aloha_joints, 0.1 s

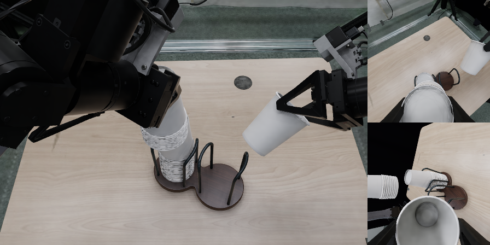R joints 1 90 87 -63 -51 3, 339 -168 261, 24 79 -56, 27 -61 -74, 76. L joints -43 93 117 -69 -7 -7, 313 44 354, 59 -38 -71, -55 -83 -2, 50. Camera 5 -3 718, 56 3 -83, 1 -100 -3
[-0.758, 1.632, 2.046, -1.205, -0.122, -0.120, 0.55, 0.021, 1.568, 1.525, -1.102, -0.891, 0.060, 0.82]

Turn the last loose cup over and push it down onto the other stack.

[-0.885, 1.826, 2.283, -1.307, -0.262, -0.275, 0.50, -0.193, 1.293, 1.086, -0.480, -1.252, 0.754, 0.80]
